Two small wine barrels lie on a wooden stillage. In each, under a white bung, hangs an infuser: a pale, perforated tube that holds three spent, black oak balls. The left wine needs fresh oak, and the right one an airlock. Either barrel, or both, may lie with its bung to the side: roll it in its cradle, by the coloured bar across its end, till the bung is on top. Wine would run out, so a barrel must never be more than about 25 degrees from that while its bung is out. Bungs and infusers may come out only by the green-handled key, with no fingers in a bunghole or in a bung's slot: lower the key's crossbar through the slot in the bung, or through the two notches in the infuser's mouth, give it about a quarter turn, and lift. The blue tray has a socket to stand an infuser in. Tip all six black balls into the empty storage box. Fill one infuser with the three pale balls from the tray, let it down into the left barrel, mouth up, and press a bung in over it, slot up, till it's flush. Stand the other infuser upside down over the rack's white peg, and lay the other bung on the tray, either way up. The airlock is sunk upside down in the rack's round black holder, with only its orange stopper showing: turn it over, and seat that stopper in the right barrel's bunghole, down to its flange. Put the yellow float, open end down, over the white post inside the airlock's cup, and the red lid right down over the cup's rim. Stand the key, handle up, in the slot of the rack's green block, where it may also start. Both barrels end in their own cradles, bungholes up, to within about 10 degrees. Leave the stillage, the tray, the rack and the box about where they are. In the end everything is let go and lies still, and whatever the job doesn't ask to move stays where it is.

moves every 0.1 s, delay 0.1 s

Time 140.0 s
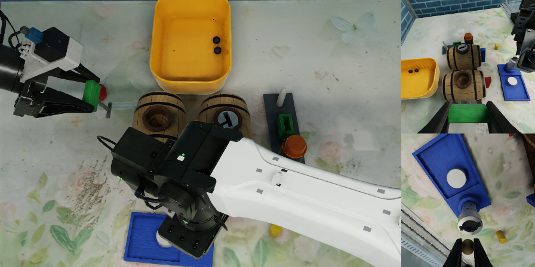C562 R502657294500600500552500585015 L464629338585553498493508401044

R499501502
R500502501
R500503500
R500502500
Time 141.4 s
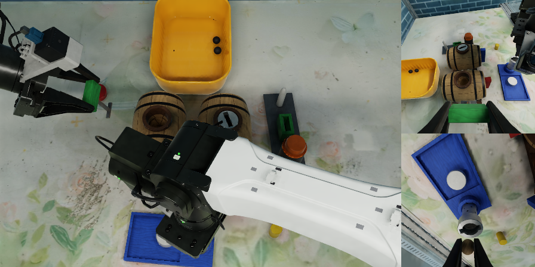C562 R501658294502600499552500585015 L464629338585553498493508401044

R493505506502499503500
R495504505502500503500
R497505503
R500505502
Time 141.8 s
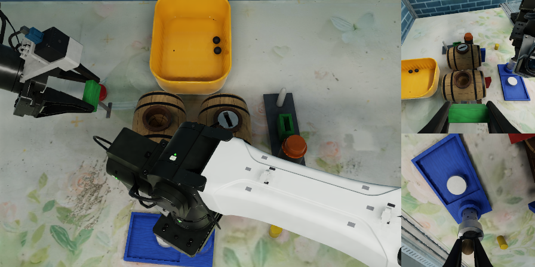C562 R500659295500600500552500585015 L464629338585553498493508401044

R502506501
R502506500
R502504500
R502503501
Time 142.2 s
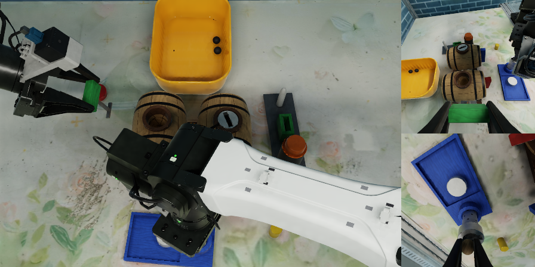C562 R499660295500600500552500585015 L464629338585553498493508401044

R502503500
R502502500
hold
R500499501500499500514
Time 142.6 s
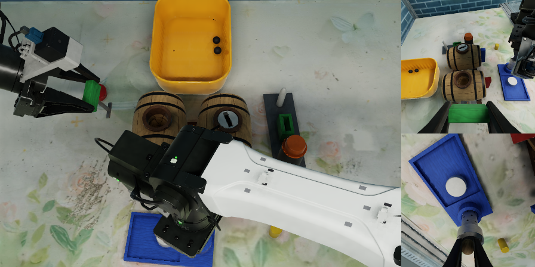C562 R500661295500600500553500585015 L464629338585553498493508401044

R500498501500499500513
R500498500500499500509
hold
hold
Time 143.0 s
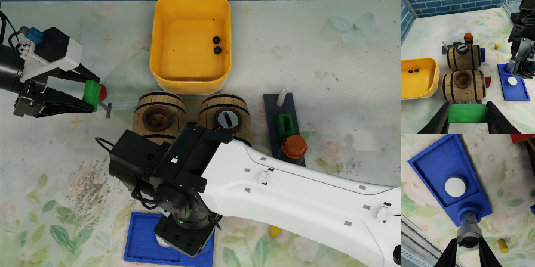C562 R500661296500600500552500585028 L464629338585553498493508401044

hold
hold
hold
R499494500
R499490501
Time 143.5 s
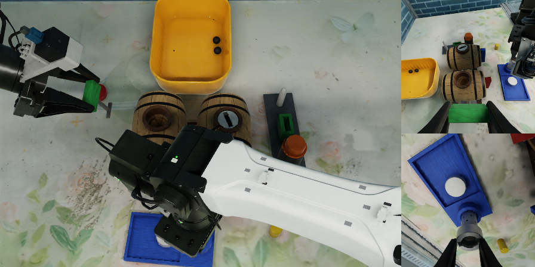C562 R500661296500600500552500585028 L464629338585553498493508401044

R494483503501500503500
R491479505502500504500
R481479510507499512500
R473481515511498520500
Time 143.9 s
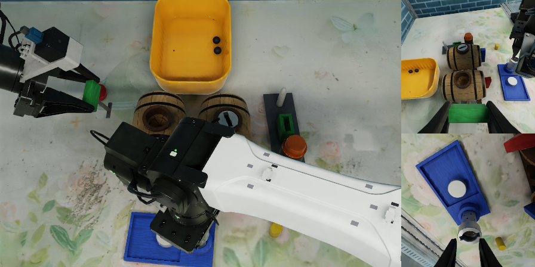C562 R497656297497600502552500586028 L464629338585553498493508401044

R476483513517497530513
R480482510521497537513
R496489502520497535515
R502493498518497531509
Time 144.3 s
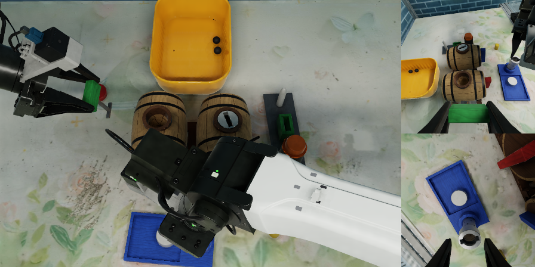C562 R499655296473595515549500587044 L464629338585553498493508401044

R504499497512498522508
R503502498508499514500
R495498503505500510500
R492496504504500508500
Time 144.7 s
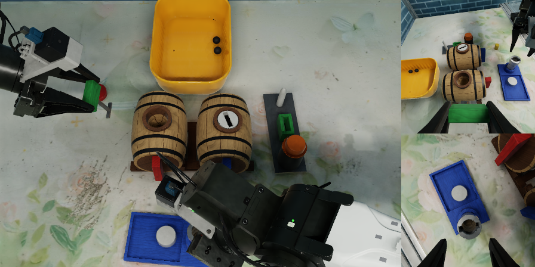C562 R504658293461590521548500588052 L464629338585553498493508401044

R491494505503500507500
R493494504503500506500
R494495503502500505500
R495496502502500504500
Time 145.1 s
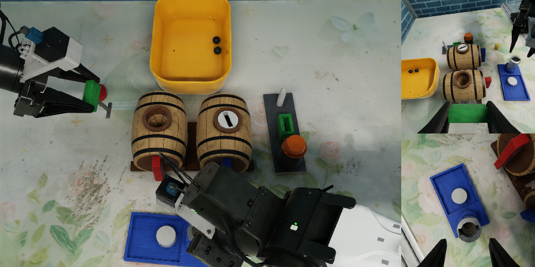C562 R503657294459588523548500588052 L464629338585553498493508401044

R496496502502500504500
R497497501
R498499501
hold
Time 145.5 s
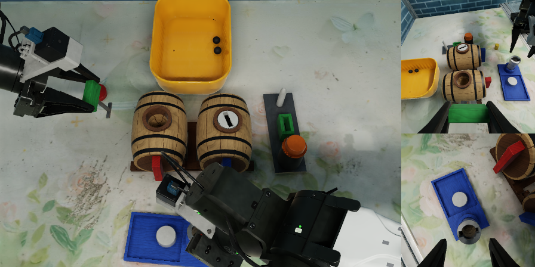C562 R502656295456587524548499588052 L464629338585553498493508401044

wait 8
R500502500
R499503501
R498507501
R497511502
R496515503
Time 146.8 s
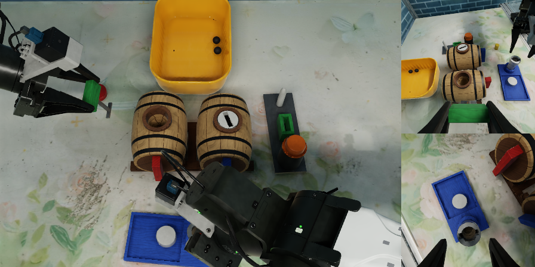C562 R501657295456586524548500588052 L464629338585553498493508401044

R496517503
R496514503
R496511502
R496506502
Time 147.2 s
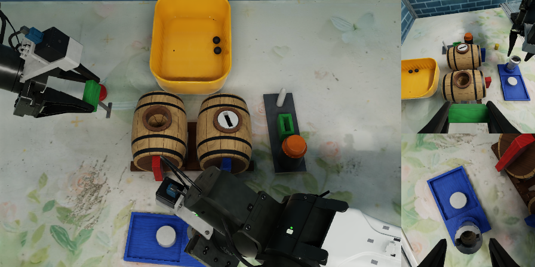C562 R501661295457587524548500588052 L464629338585553498493508401044

R496504502
R497503502
R498503501
R498503501
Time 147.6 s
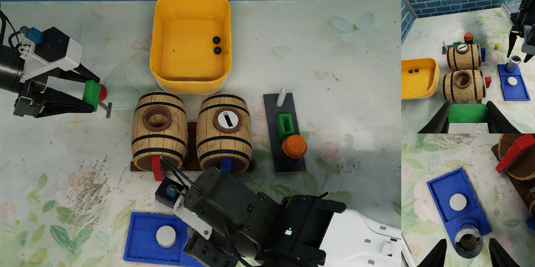C562 R501662296456586524548500588052 L464629338585553498493508401044

R499504501
R499503501
hold
hold
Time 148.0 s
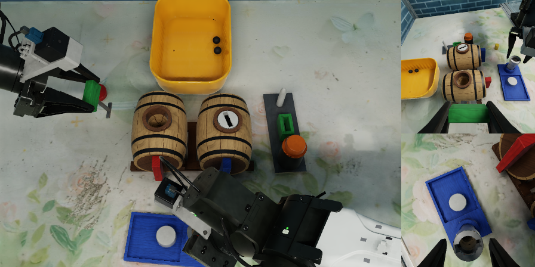C562 R501663296456587524548500588052 L464629338585553498493508401044

hold
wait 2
R500500500500500500460
R500500500500500500460
R500500500500500500467
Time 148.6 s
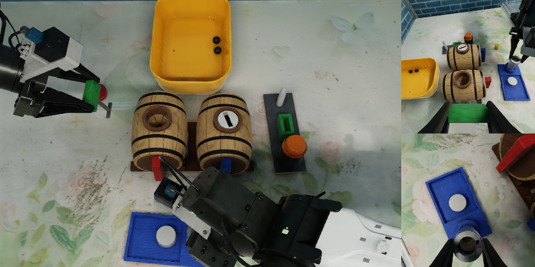C562 R500663296456586524548500588035 L464629338585553498493508401044

R500500500500500500466
R500500500500500500466
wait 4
R499498500 L496499497500498501490
R499497500 L491499494
R499494500 L485498490500496502490
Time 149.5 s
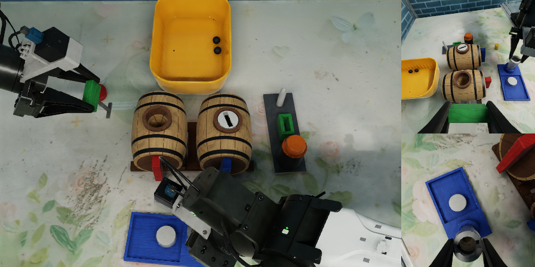C562 R500663296456586524548500588035 L464629338585553498493507401044

R498490501 L480494486501495503490
R498486501 L478491484502494503490
R498483501 L480489484502494503490
R497480501 L487493487501496503490
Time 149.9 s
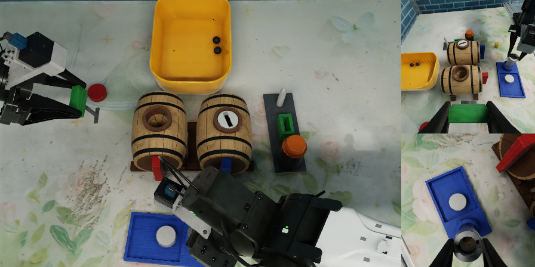C562 R501662296457587524548500588035 L459628335585553502499507400044

R497479501 L493497491
R497479501 L497499494
R497479501 L497500495
R497476501 L497499495
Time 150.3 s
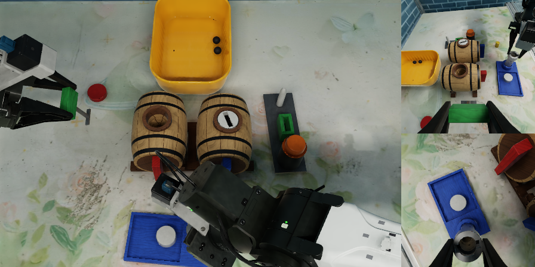C562 R500659296458587523548500588035 L457627334584554505501508400044

R498473501 L497499495
R497470503 L498499495
R496469504501500503490 L498498496
R493467515502502503490 L499499498
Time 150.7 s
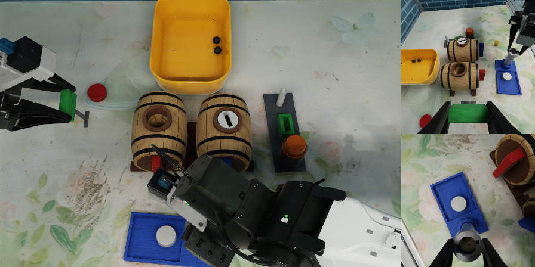C562 R500656297458588523548500588035 L456627333583555505501507400044

R491467524502503503490
R487461539501506501490
R485461548500508499490
R485458555498510497490
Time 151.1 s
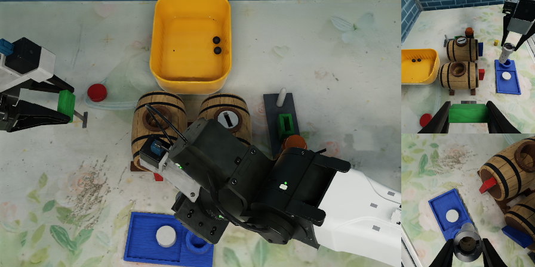C562 R496646306456586527552500585035 L456627332583555505501507400044

R488456556497511496490
R490462554496511495490
R492471551495511494490
R493486542496510495490
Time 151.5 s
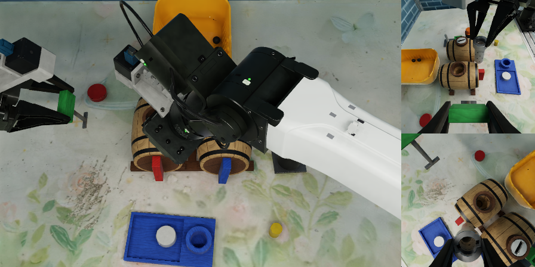C562 R488632329459585533562499579035 L456627332583555505501507400044

R492496537497509497490
R497502521498506498490
R498500513499504499490
R502497504500503499490
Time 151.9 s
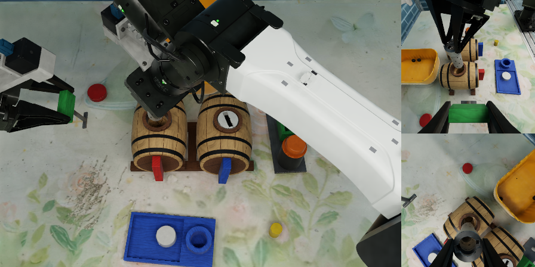C562 R484632341463587533567500574035 L456627332583555505501507400044

R501492502
R502493501
R502493501
R501493501
R501493501
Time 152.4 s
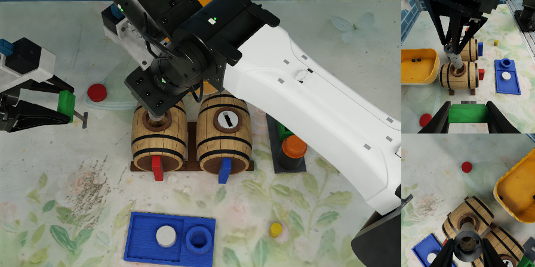C562 R484631342463587533567500574035 L456627332583555505501507400044

R501494501
R501497501
hold
hold
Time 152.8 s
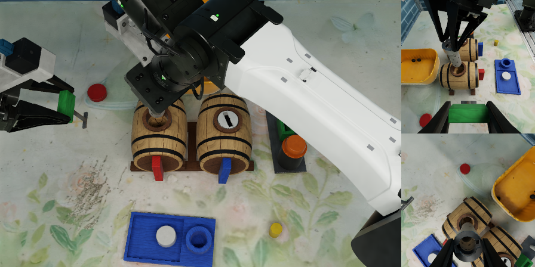C562 R484629342464587534569500573035 L456627332583555505501507400044

hold
hold
hold
hold
hold
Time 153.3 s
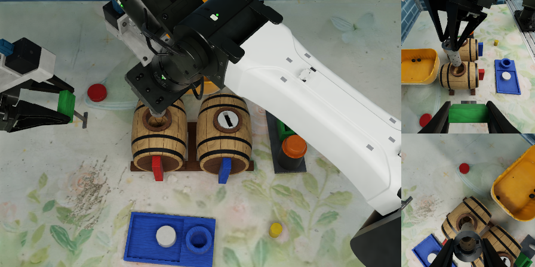C562 R484630342464587535569500573035 L456627332583555505501507400044

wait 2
R498500501500500501490
R496500502501500502490
R496503502
R496506502
R498510501
R500511498499500500490
R500506498
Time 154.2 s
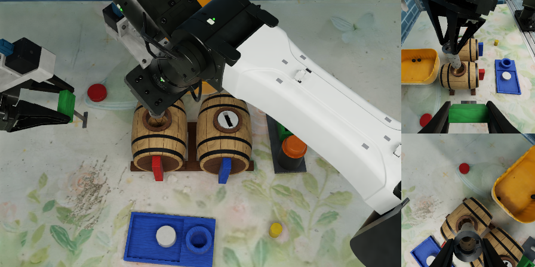C562 R484632343464587534569500573035 L456627332583555505501508400044

R499499500
R499500500
R499502499
R499503499
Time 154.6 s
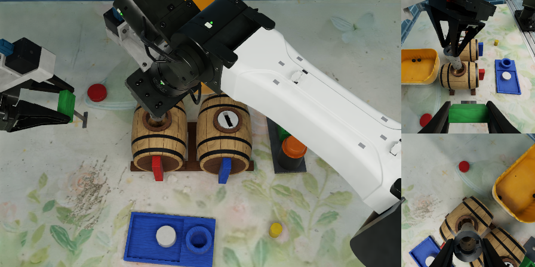C562 R484634343465587534569500573035 L456627332583555505501508400044

R498502500502500502490
R498501501502500503490
R498502502503500503490
R499501501502500503490
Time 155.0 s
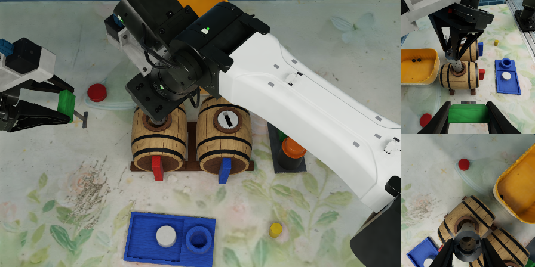C562 R483637343465588533569500573035 L456627332583555505501508400044

R499500500502500503490
R501498499502500503490
R502498498
R502494497502500502490
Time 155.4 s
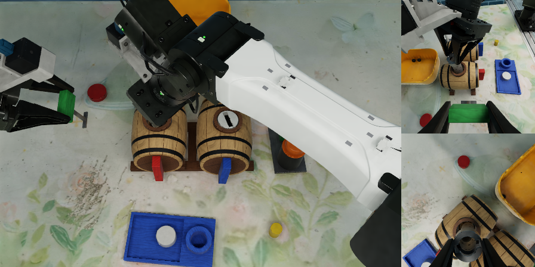C562 R483641343466588533569500573035 L456627332583555505501508400044

R501489498502500503490
R502485498503500503490
R502485498503500503490
R502485498503500503490
R502485498503500503490
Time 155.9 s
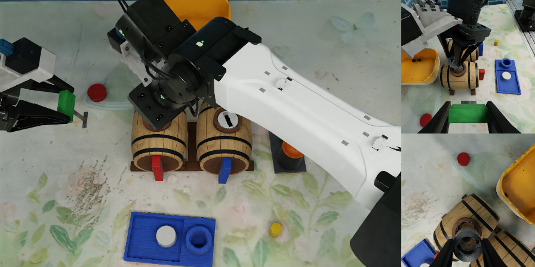C562 R483643343466588532569500573035 L456627332583555505501508400044

R502486499502500503490
R501490500
R500496500
R499502499
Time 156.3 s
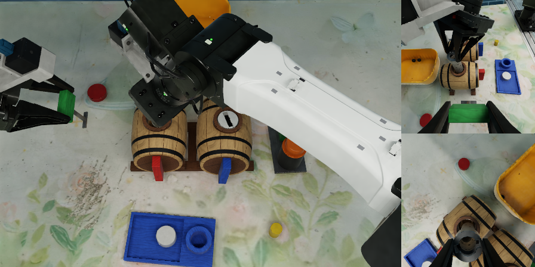C562 R484638342464586535569500572035 L456627332583555505501508400044

R499504499
R500503500
R499503500
R499502500
R499503499
R500502500
R500502500
R500502500
R500502500
R499503501
R498505502501500500490
R498510502
R497516502
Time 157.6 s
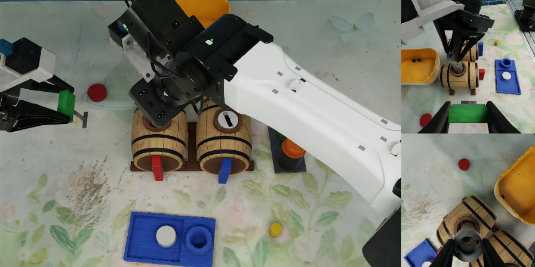C562 R484639343463586535569500572035 L456627332583555505501508400044

R498520502
R498519502
R498516503
R500515501
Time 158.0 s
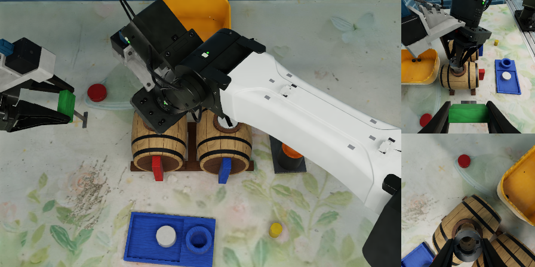C562 R483646342464587534569500573035 L456627332583555505501508400044

R500509502
R500506502
R500504502
R500504501
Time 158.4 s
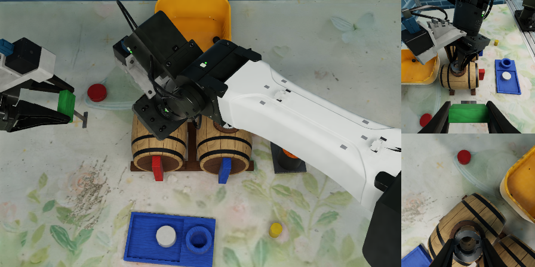C562 R483649342463587534569500573035 L456627332583555505501508400044

R500505501
R501505501
R501504501
R501502500
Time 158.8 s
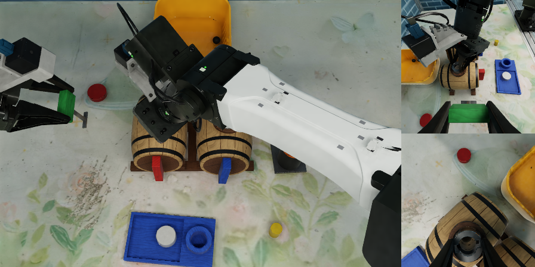C562 R483652342463587534569500573035 L456627332583555505501508400044

hold
R502499500
R502499500
R502499500
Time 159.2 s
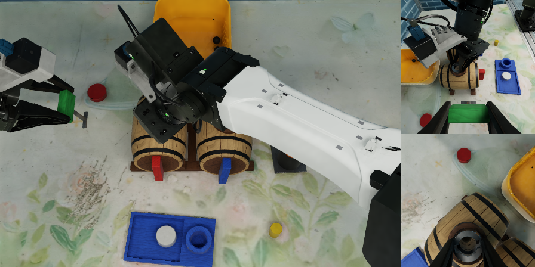C562 R483652343463586535569500573035 L456627332583555505501508400044

R502499500501500499514
R502499500500500499514
R502499500500500499513
hold
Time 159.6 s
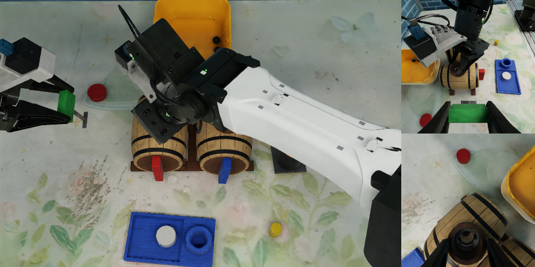C562 R483652343463586535569500572047 L456627332583555505501508400044

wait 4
R501495500
R500491500501500500500
R502482498
R503473497
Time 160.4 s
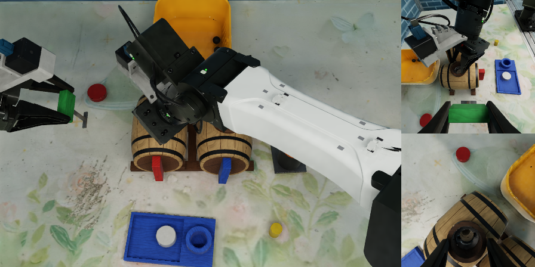C562 R484652342465587535569499572047 L456627332583555505501508400044

R504469497
R503468497501500501500
R502477498
R501487499
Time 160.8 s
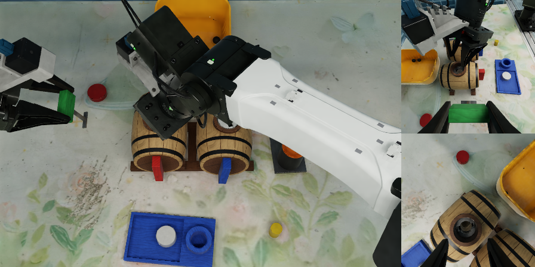C562 R485645341464586535569499572047 L456627332583555505501508400044

R501495499
R500496500
R498495501
R498494502
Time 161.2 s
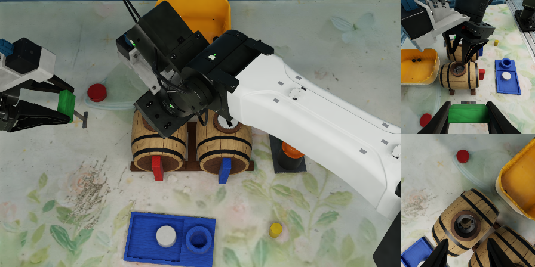C562 R486644341465587534569499572047 L456627332583555505501508400044

R497494502
R498495502
R498497501
hold
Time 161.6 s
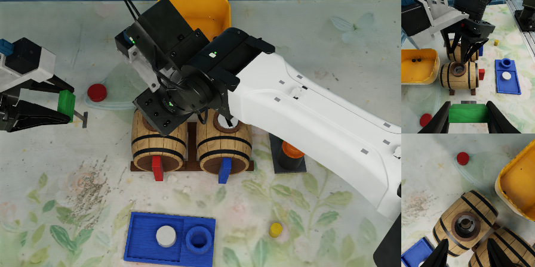C562 R486642341465587535569499572047 L456627332583555505501508400044

hold
hold
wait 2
R494494503501496508500 L502504504495496504490
R488487506501493516500 L504509508491492508490
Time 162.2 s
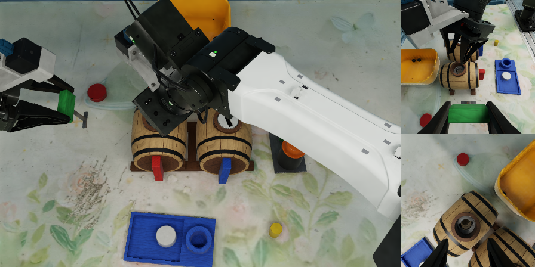C562 R485642341464586535569499572047 L456627332583555505501507400044

R498481512503489525500 L518512514487489515490
R510477517503487531500 L530514518485487521490
R536477525507486535500 L550509523488484524490
R549474530511485538500 L560505529493481525490
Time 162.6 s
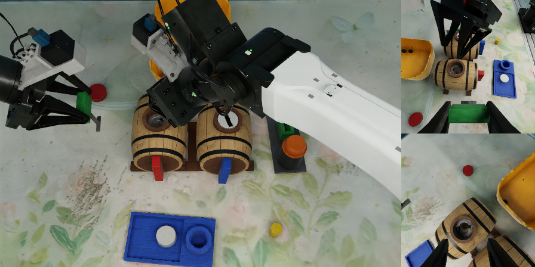C562 R490639345446577534564512576047 L464630334576565502507495400044

R562481529515486536500 L570501534498476521490
R567485528518486534500 L575499538503472517490
R561494523518488528500 L575501536506472510490
R556500519516490522500 L574501532509473505490
